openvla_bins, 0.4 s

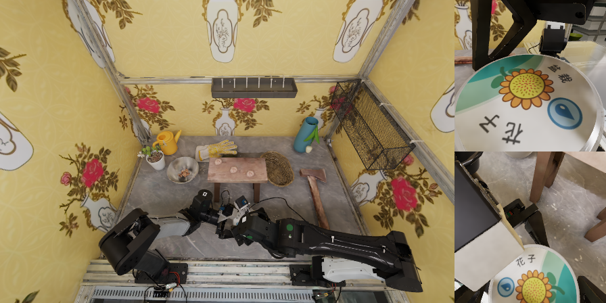R 60 259 698, -38 7 92, 82 -44 37, 88. L 53 294 744, 95 31 -2, -25 73 -64, 72. Camera 890, -2 -63 -77

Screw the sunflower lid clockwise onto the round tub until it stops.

146 131 115 127 140 129 255 128 128 128 128 128 128 176
